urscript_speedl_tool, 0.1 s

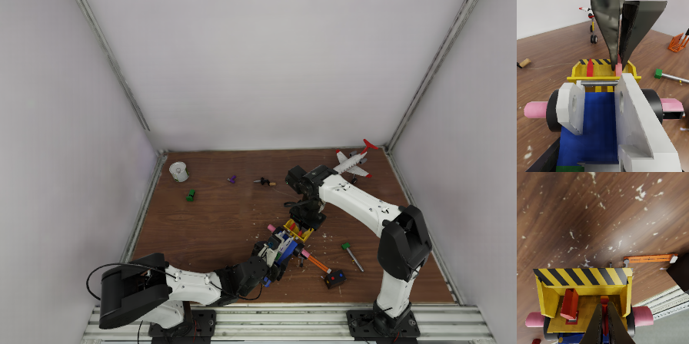R 123 759 368, -9 99 -12, 74 -2 -67, 8. L 41 781 305, 62 38 68, 74 0 -67, 72. Camera 879, -3 77 64, 100 4 0

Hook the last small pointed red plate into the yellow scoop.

speedl(in_tool([-0.003, 0.003, 0.007, -0.03, -0.27, -0.05]), a=5) # right
rq_move(253) # right
speedl(in_tool([0.000, 0.000, 0.000, 0.00, 0.00, 0.00]), a=5) # left
rq_move(84) # left
